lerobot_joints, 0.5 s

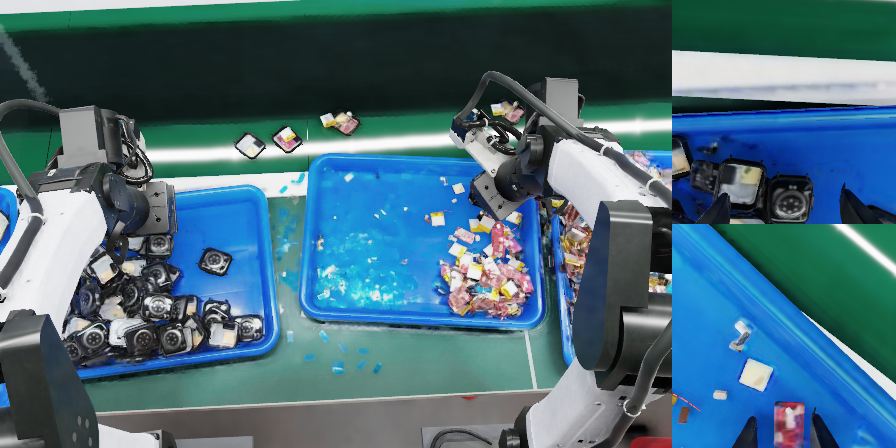R joints -7 106 63 -32 -15 -42, 375 -222 24, 28 23 -93, 60 -80 -2, 28. L joints 6 92 58 -37 1 3, 343 253 69, 33 2 -94, 5 -100 0, 60. Camera 1 -5 828, 39 0 -92, -4 -100 -2
{"right_j1.pos": -6.8, "right_j2.pos": 105.7, "right_j3.pos": 62.9, "right_j4.pos": -32.5, "right_j5.pos": -14.7, "right_j6.pos": -41.7, "right_grip.pos": 31, "left_j1.pos": 5.8, "left_j2.pos": 91.8, "left_j3.pos": 58.0, "left_j4.pos": -37.5, "left_j5.pos": 1.3, "left_j6.pos": 3.1, "left_grip.pos": 65}

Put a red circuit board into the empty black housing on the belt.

{"right_j1.pos": -6.6, "right_j2.pos": 107.8, "right_j3.pos": 62.8, "right_j4.pos": -32.2, "right_j5.pos": -13.2, "right_j6.pos": -40.8, "right_grip.pos": 10, "left_j1.pos": 5.8, "left_j2.pos": 91.8, "left_j3.pos": 58.0, "left_j4.pos": -37.5, "left_j5.pos": 1.3, "left_j6.pos": 3.1, "left_grip.pos": 66}
